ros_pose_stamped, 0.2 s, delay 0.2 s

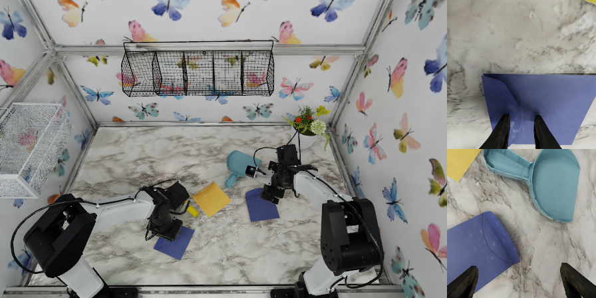R 363 -217 81, 41 26 -87, 89 -31 33, 87. L 197 129 15, -2 -2 -100, -36 -93 3, 24. Camera -126 -58 876, 64 0 -77, 0 -100 0
right_pose: {position: {x: 0.3635, y: -0.2168, z: 0.0815}, orientation: {x: 0.771, y: 0.585, z: 0.251, w: 0.022}}
right_gripper: {position: 0.0870}
left_pose: {position: {x: 0.1966, y: 0.1288, z: 0.0155}, orientation: {x: 0.983, y: -0.184, z: -0.009, w: 0.012}}
left_gripper: {position: 0.0236}

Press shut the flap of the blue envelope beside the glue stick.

right_pose: {position: {x: 0.3509, y: -0.2060, z: 0.0724}, orientation: {x: 0.702, y: 0.705, z: 0.097, w: 0.023}}
right_gripper: {position: 0.0867}
left_pose: {position: {x: 0.1941, y: 0.1293, z: 0.0183}, orientation: {x: 0.980, y: -0.195, z: -0.010, w: 0.036}}
left_gripper: {position: 0.0224}
